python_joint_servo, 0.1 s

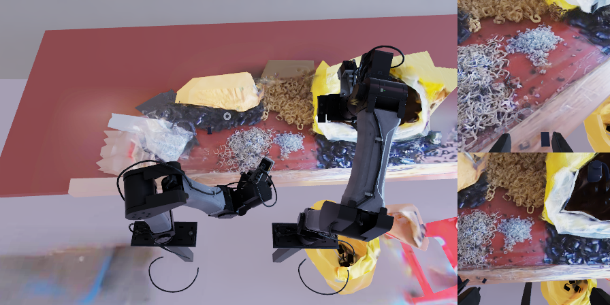R joints -13 76 99 -84 -5 -12, 276 -274 306, 48 -1 -88, 0 -100 1, 92. L joints -77 91 31 23 -36 -26, 185 -98 61, 73 -48 -50, -55 -84 0, 37. Camera -179 13 939, 46 1 -89, 1 -100 0
right.servo_j([-0.222, 1.332, 1.730, -1.464, -0.087, -0.207])
right.gripper.move(0.092)
left.servo_j([-1.344, 1.591, 0.533, 0.394, -0.636, -0.460])
left.gripper.move(0.037)

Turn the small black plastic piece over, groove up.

left.servo_j([-1.358, 1.645, 0.531, 0.499, -0.673, -0.430])
left.gripper.move(0.036)
